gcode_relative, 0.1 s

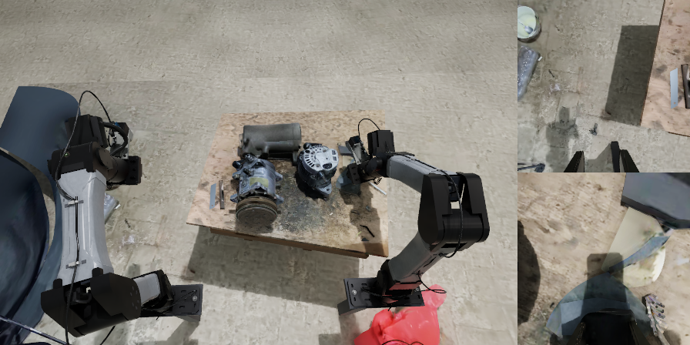R 372 -290 47, 41 12 -91, 27 -96 0, 31. L 279 364 248, 45 0 -89, -1 -100 0, 26. Camera -122 48 901, 51 -2 -86, -4 -100 0

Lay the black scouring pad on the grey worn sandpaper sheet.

T1 G91 G1 X-1.3 Y0.3 Z-1.6 A0.0 B0.2 C0.1 S26.7
